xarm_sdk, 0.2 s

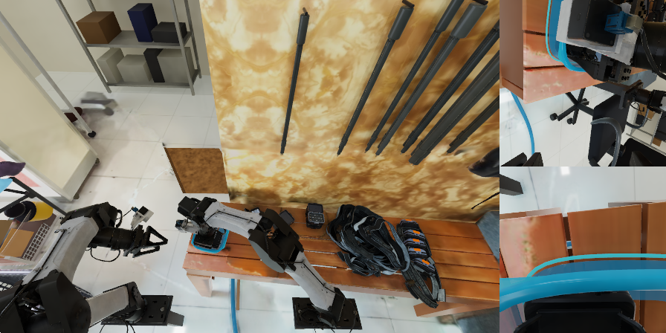R 235 109 25, 2 13 -99, 98 -19 -1, 61. L 164 237 151, 8 -76 -64, 8 -64 77, 61. Camera -77 -63 846, 64 1 -77, 1 -100 0
right.set_servo_cartesian([234.8, 109.0, 25.4, -179.7, -7.6, 79.3])
right.set_gripper_position(552)
left.set_servo_cartesian([163.6, 236.5, 150.8, 129.9, 0.7, 6.6])
left.set_gripper_position(551)

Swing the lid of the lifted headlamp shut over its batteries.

right.set_servo_cartesian([234.9, 109.1, 25.3, -179.7, -7.6, 79.3])
right.set_gripper_position(476)
left.set_servo_cartesian([163.6, 236.7, 150.7, 129.9, 0.7, 6.6])
left.set_gripper_position(555)
